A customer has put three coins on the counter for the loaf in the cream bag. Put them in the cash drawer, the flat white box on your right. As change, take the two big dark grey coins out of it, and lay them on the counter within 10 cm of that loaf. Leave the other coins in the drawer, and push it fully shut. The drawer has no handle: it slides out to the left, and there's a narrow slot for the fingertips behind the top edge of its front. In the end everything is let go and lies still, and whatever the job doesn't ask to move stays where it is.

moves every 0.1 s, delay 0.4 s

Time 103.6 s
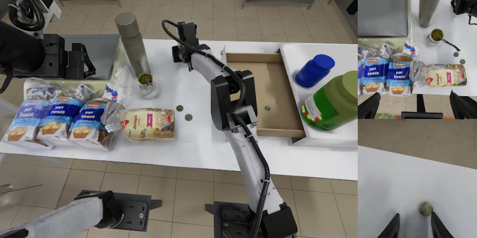C564 R499637403477561576597506524039 L441566310504588547600499494092

R508486508503499500500
R508486508503500500500
R508487507503500500500
R508487507503500500500
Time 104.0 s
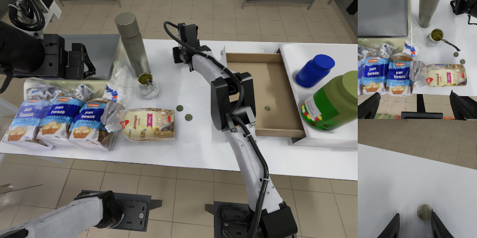C564 R499638404475561576596506527039 L441566310504588547600499494092

R508490506
R506492504
R502496502
hold
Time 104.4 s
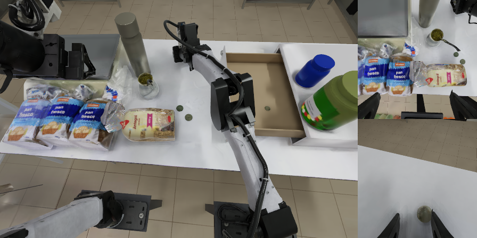C564 R499637405475560576596506527039 L441566310504588547600499494092

R498500499
R498501499
R498502499
R498502499
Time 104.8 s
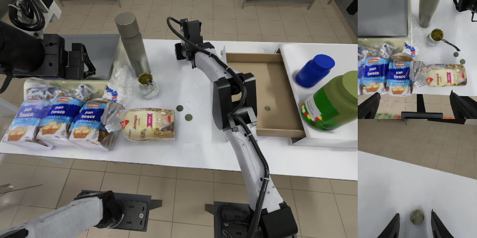C564 R501635406475559577596506527039 L441566310504588547600499494092

R498502499
R499502499
R499502499
R499502499
R499502499
R500502499
R501508498
R501513497
R501512496
R501506497
R501501499
R501502498
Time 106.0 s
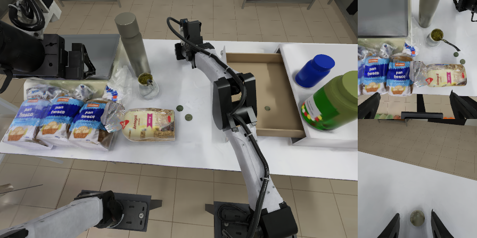C564 R501636406475558577596506527039 L441566310504588547600499494092

R501504497
R501507496
R501509496
R501511495
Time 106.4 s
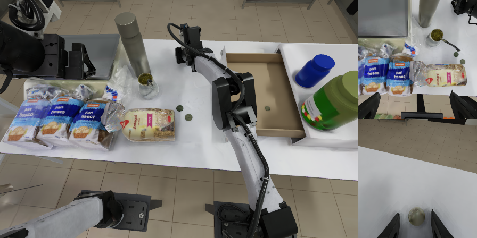C564 R501640406475558578596505527039 L441566310504588547600499494092

R501511495
R501511495
R502511495497500499500
R502510495497500499500
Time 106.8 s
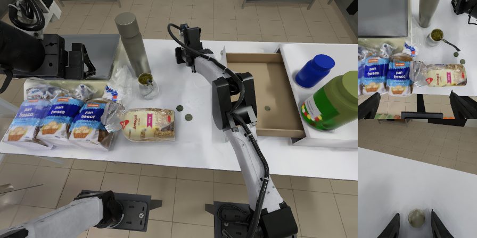C564 R501640406475556579596505527039 L441566310504588547600499494092

R502511494497500499500
R501510494497500500500
R501510494496500500500
R501510494496500500500
R501508496497500500500
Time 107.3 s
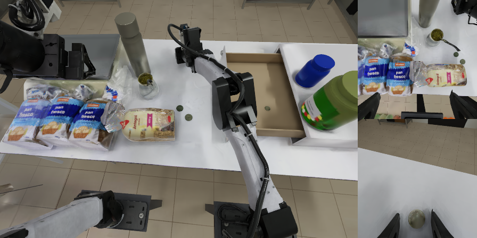C564 R501640407475556579596505527039 L441566310504588547600499494092

R500508496497500500500
R500508497
R500508497
R500507497
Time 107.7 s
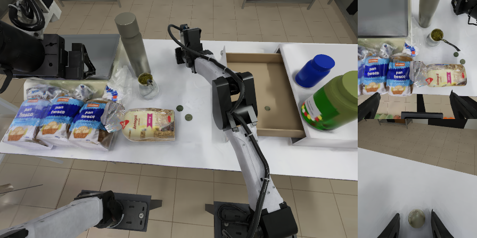C564 R501640406474555579596505528039 L441566310504588547600499494092

R500507498
R501507498
R500507498
R500507498
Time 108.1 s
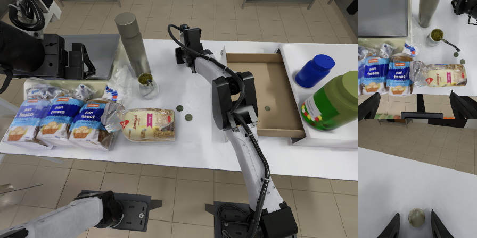C564 R501640406475556579596505528039 L441566310504588547600499494092

R500507498
R500507498
R500507498
R500507498
R500508498498500500495
R500509498498500500495
R500508498499500500494
R500508499499500500494
R500509499498500500494
